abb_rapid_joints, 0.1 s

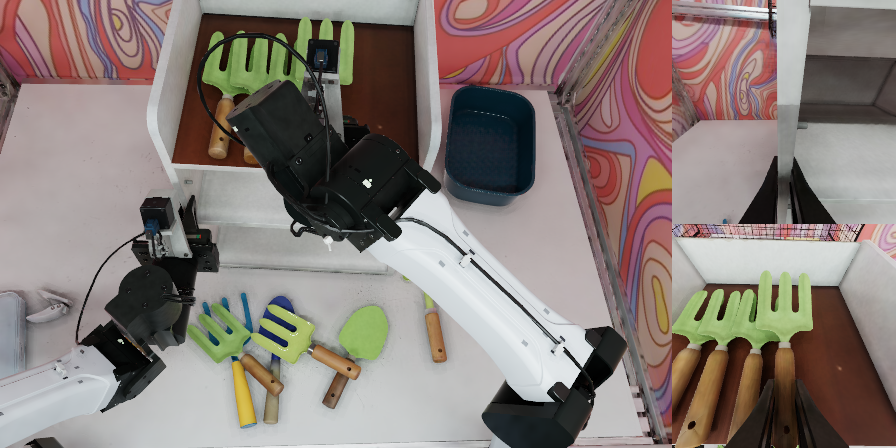R joints 49 106 122 -65 41 35, 375 -44 354, 83 -5 -56, -6 -100 1, 21. L joints -40 78 27 49 -37 -2, 350 140 209, 100 -5 -5, -5 -100 0, 12. Camera -18 -29 867, 46 -5 -89, -2 -100 5
T_ROB_R: MoveAbsJ [49.3,105.5,122.1,-64.8,41.3,35.3], vmax, fine, tool0;
T_ROB_R: g_MoveTo 21.2;
T_ROB_L: MoveAbsJ [-40.2,78.4,26.7,48.9,-37.3,-2.3], vmax, fine, tool0;
T_ROB_L: g_MoveTo 12.1;

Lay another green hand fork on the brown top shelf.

T_ROB_R: MoveAbsJ [48.7,105.0,119.7,-63.7,39.4,34.7], vmax, fine, tool0;
T_ROB_R: g_MoveTo 17.9;
T_ROB_L: g_MoveTo 7.9;
